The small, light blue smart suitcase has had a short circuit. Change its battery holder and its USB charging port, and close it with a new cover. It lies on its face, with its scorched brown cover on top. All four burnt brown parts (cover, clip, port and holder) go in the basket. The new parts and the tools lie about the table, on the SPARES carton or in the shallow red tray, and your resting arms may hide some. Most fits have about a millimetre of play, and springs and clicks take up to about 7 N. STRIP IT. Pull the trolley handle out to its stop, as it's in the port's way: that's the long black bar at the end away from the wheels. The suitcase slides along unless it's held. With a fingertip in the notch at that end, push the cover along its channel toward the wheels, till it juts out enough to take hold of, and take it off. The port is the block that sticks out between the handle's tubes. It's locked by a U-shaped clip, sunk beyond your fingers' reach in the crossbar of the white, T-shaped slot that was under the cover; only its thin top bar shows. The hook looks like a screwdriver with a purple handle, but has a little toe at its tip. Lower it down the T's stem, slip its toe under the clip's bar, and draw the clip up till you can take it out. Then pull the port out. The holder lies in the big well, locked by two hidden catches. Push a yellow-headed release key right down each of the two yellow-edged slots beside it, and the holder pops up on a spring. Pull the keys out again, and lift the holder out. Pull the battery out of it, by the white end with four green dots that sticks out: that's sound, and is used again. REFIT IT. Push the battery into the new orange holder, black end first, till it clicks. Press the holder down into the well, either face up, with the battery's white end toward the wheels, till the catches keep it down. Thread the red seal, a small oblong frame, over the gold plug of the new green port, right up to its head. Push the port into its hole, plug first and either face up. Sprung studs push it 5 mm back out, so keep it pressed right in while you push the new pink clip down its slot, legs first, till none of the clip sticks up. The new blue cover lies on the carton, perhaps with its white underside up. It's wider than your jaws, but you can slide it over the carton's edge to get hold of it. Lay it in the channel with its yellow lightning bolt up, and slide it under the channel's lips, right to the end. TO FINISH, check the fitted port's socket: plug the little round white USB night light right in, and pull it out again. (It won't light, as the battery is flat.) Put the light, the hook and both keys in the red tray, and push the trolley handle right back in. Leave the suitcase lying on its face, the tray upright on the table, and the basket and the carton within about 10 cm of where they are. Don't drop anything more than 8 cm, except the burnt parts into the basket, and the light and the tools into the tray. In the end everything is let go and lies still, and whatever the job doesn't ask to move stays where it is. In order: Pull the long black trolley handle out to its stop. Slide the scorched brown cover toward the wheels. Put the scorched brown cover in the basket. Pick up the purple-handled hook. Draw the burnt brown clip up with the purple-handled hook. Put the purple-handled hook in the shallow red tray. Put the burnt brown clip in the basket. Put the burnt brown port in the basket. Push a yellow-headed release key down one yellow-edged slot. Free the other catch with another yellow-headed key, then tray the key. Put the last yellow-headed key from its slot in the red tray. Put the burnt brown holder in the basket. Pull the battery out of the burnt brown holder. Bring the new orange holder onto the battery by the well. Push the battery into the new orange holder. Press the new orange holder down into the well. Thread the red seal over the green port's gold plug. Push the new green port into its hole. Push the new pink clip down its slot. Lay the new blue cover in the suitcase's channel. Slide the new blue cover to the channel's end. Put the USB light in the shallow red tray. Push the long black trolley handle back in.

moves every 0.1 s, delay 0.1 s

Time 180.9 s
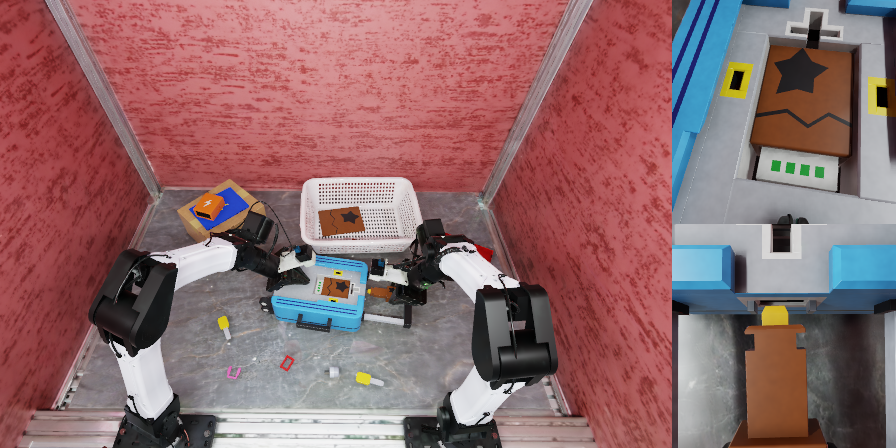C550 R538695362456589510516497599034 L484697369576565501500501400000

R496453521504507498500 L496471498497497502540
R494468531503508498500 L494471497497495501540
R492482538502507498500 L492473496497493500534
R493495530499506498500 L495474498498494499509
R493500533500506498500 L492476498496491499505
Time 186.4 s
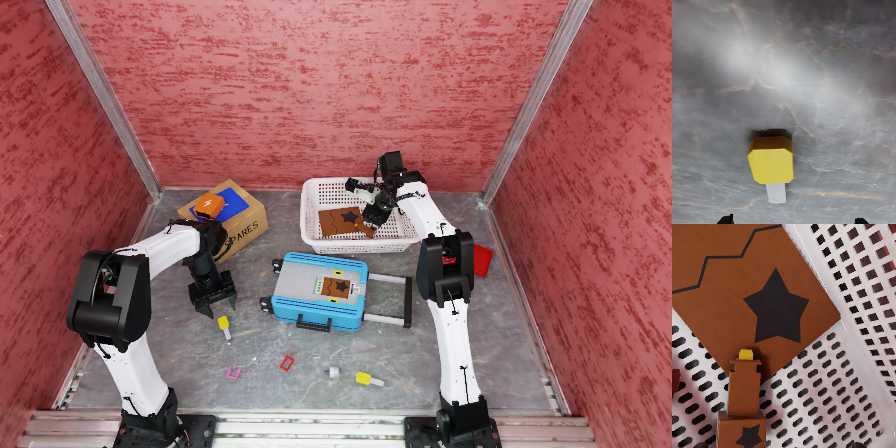C550 R528694429472586543544472585057 L430707353513596474590499544048

L500493497498498500500
L500494498
L500495499
L500497499
L501498500
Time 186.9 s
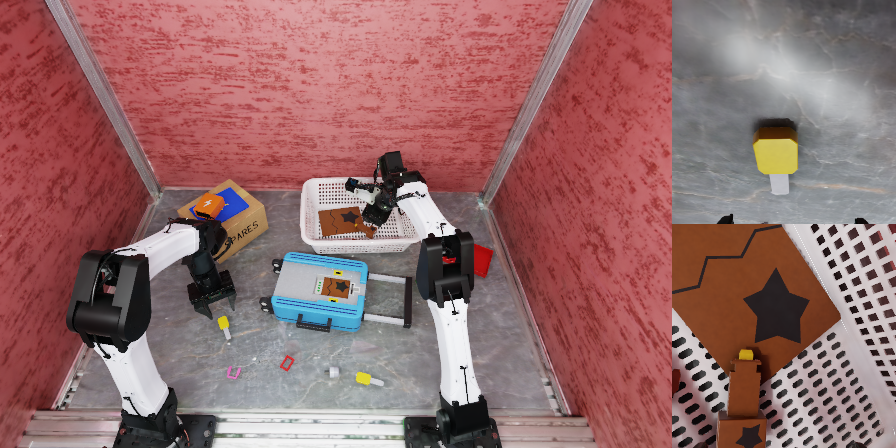C550 R528694429472586543544472586057 L430706352513595472589501545048

L501498501
L501498501
L501499501
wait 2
L497508504501499499500
L494516506501498499500
L493520507501497500500
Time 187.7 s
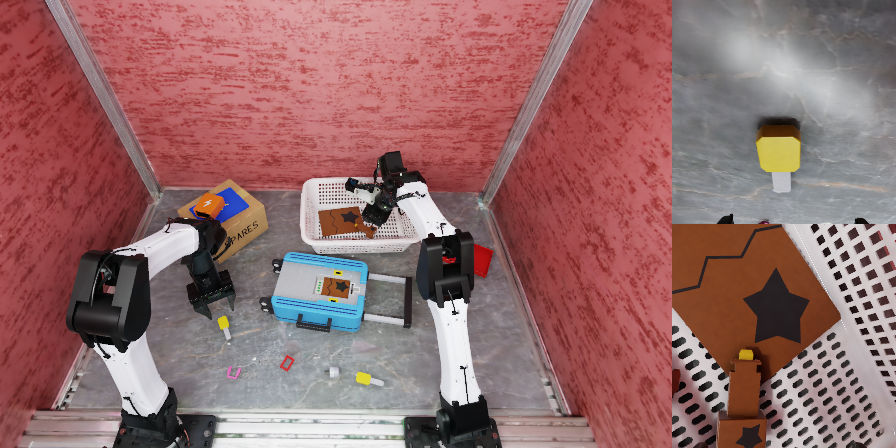C550 R528694429472586543544472585057 L429706352514595473588500547048

L496525504
L499526500
L500524499
L500521499
L500519499
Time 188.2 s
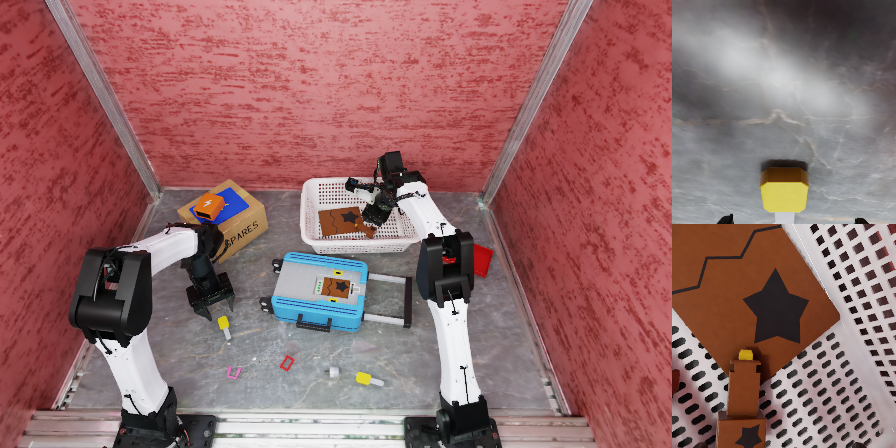C550 R528694429472586543544472585057 L428712353514595474588500548048

L500518498
L501518497
L501518496
L501516497
L501513497
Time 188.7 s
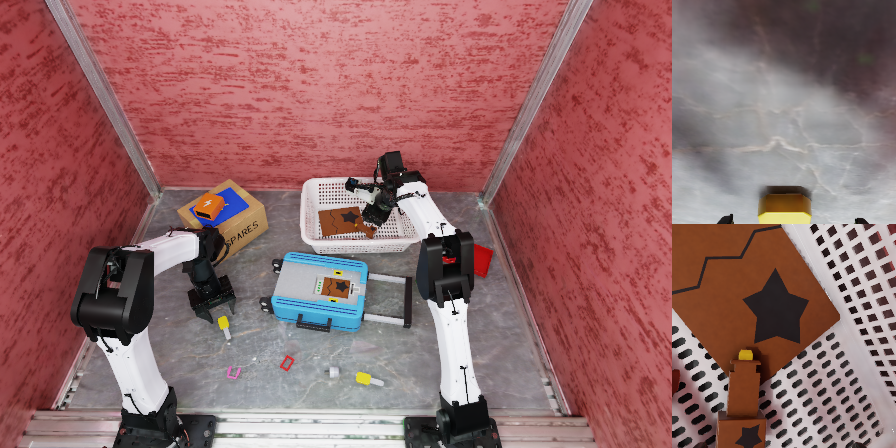C550 R528694429472586543544472585057 L428715353514596474588500548048

L501511498
L501510497
L501510496
L501509496
L501508496
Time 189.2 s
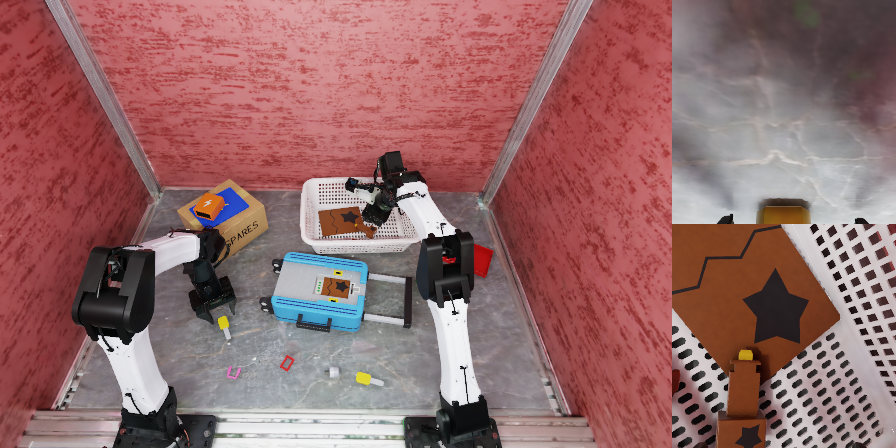C550 R528694429472586543544472585057 L428717353514596474587500549048

L501505499
hold
L500501500500500500464
L500501500500500500464
L500501500500500500480
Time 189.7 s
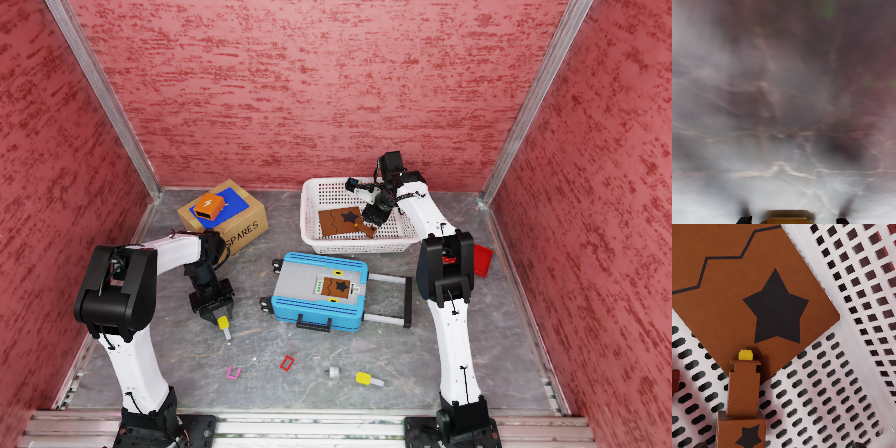C550 R528694429472586543544472585057 L428717352515595473587500549023

L500501500500500500490
L500501500500500500490
L500501500500500500490
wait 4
R502487494 L500490500
R504474489501499501500 L500479500
R503468480500496505500 L500465501505502501490
R501461473501494508500 L500451501510503501490
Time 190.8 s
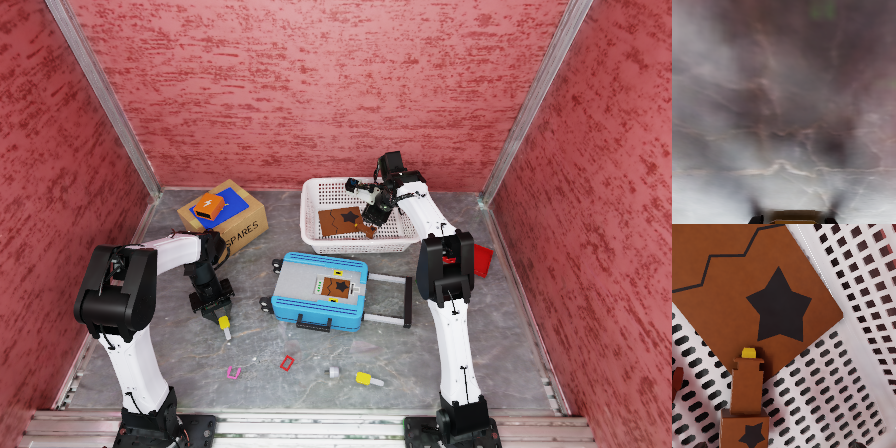C550 R528693428471586542543473586057 L428716352515595473587501549023

R501461470501493510500 L499442502514504502490
R501466469501492511500 L499438501516505503490
R499472470501491512500 L498440500517506504490
R498478472501491511500 L498447498515506504490
R496477468502490513500 L499447499517507505490
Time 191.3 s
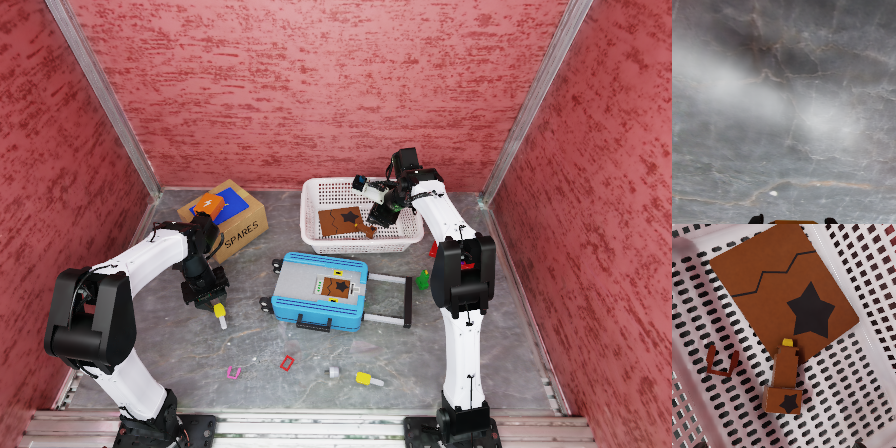C550 R529683416457582538539479590057 L428698353512599491589493545023

R495473464503488515500 L500445501519508505490
R495474467503489514500 L500452502517507505490
R495477466504488517500 L508454505520507505490
R494484461504486519500 L515458508522507505490
R494497453502485520500 L526461511525508505490
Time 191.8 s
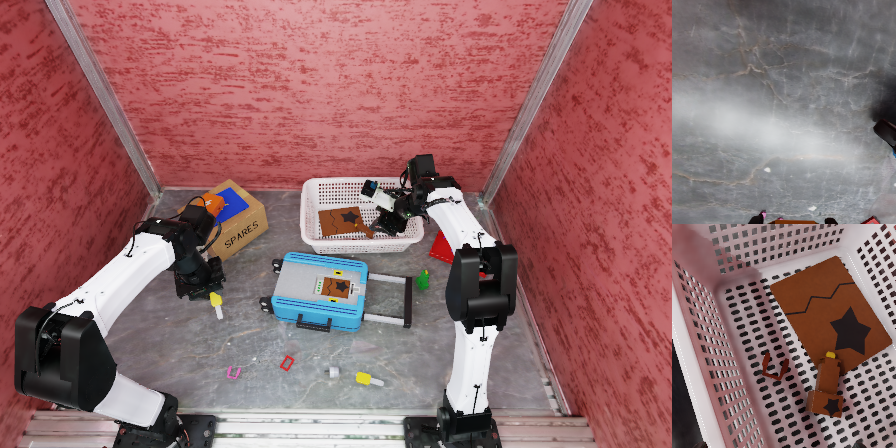C550 R528678403440573531532486594057 L432684353508599509594490534023

R493502453503484521500 L531463516528506505490
R492498467504487517500 L522471517523503503490
R492501469505488517500 L523475520523501503490
R493504469505487517500 L525478522524501503490
R495506468504489515500 L524479520522501502490
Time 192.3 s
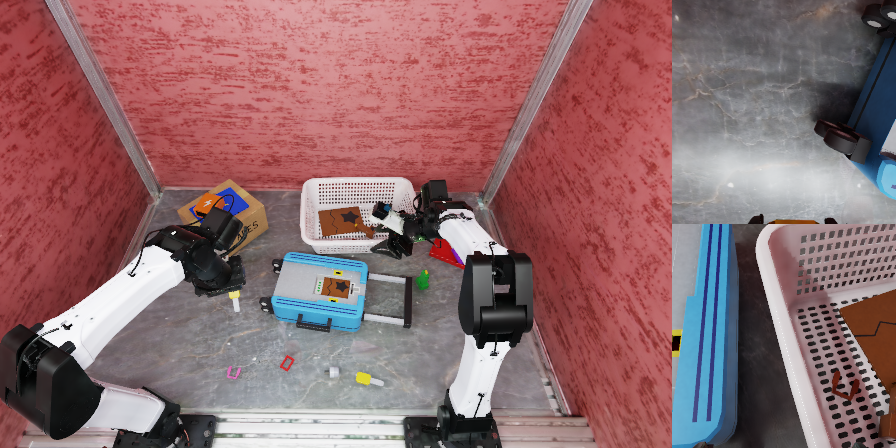C550 R527683389423560521520492598057 L444678356504595531597489522023

R496507470504489515500 L530479521523502501490
R495506470504489515500 L532479524525501501490
R496505471504490515500 L531481524524500501490
R496504474503492513500 L535484524524501501490
R497504476503493512500 L536484526524500501490
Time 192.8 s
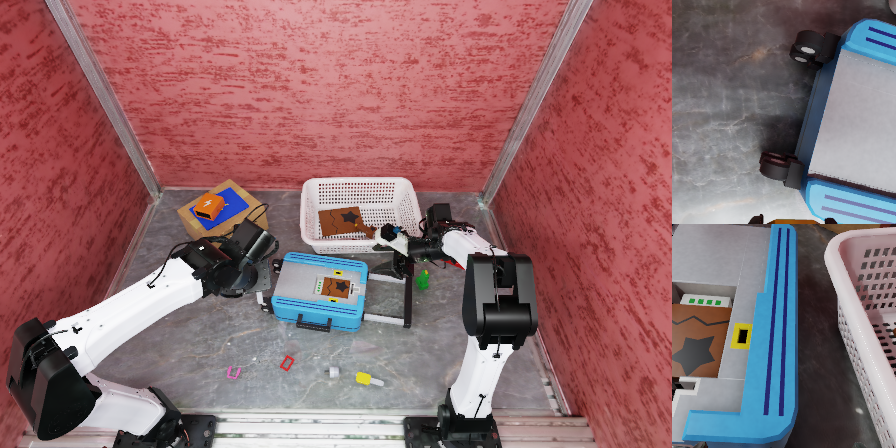C550 R527689380413547513511492599057 L459676360505587549599488511023

R497504479502494510500 L535484526524501501490
R498502484501495508500 L538482526524501500490
R498501489500497505500 L539481527525501500490
R499501491498498504500 L536480525524501500490
R499503491496499503500 L538478525525502499490
